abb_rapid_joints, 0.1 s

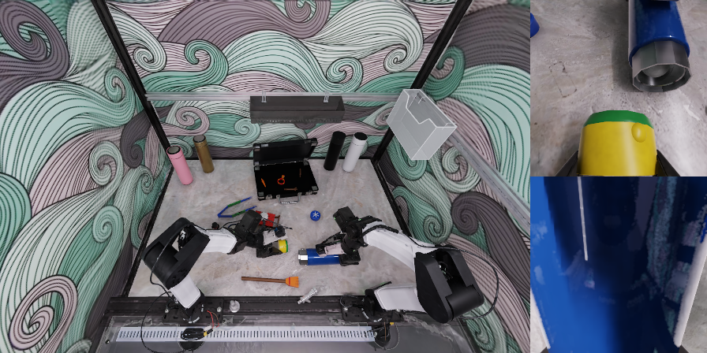R joints 20 79 37 -50 -1 -73, 178 -239 33, 0 2 -100, 100 3 0, 65. L joints -39 95 34 12 36 32, 211 7 49, 4 -79 -61, -100 -7 2, 50. Camera -131 56 876, 65 0 -76, 0 -100 -1
T_ROB_R: MoveAbsJ [20.2,78.6,37.4,-49.8,-0.9,-73.3], vmax, fine, tool0;
T_ROB_R: g_MoveTo 64.8;
T_ROB_L: MoveAbsJ [-39.2,95.2,33.9,12.2,36.1,32.5], vmax, fine, tool0;
T_ROB_L: g_MoveTo 49.8;

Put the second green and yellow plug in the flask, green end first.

T_ROB_R: g_MoveTo 49.5;
T_ROB_L: MoveAbsJ [-41.6,92.0,28.9,16.9,35.4,30.6], vmax, fine, tool0;
T_ROB_L: g_MoveTo 39.1;
